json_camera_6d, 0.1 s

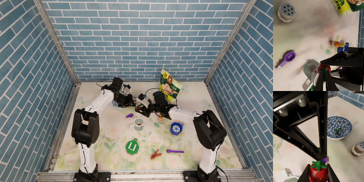R 7 119 926, -84 11 53, 35 -63 69, 28. L -17 93 917, 67 40 62, 74 -29 -61, 6. Camera 916, 1 -63 -77
{"right": {"position": [0.007, 0.119, 0.926], "rotation": [-0.410, -0.767, -0.494, 0.351, -0.632, 0.691], "gripper": 0.028}, "left": {"position": [-0.017, 0.093, 0.917], "rotation": [0.070, -0.870, 0.488, 0.735, -0.285, -0.615], "gripper": 0.006}}

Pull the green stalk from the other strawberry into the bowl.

{"right": {"position": [0.007, 0.119, 0.926], "rotation": [-0.410, -0.767, -0.494, 0.351, -0.632, 0.691], "gripper": 0.027}, "left": {"position": [-0.019, 0.092, 0.915], "rotation": [0.078, -0.865, 0.496, 0.733, -0.287, -0.616], "gripper": 0.000}}
